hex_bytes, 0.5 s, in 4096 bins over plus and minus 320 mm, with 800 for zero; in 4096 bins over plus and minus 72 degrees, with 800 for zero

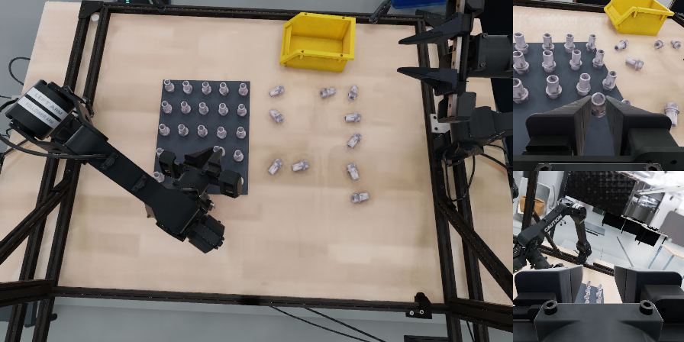R 223 410 292, -100 8 6, 3 -35 94, 35. L -85 703 247, 39 41 83, 92 -19 -34, 15. Camera 768, 1 96 28, 100 -1 0

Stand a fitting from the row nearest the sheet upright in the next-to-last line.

8008008008008008008EF77A7EB83F85A705911F9C
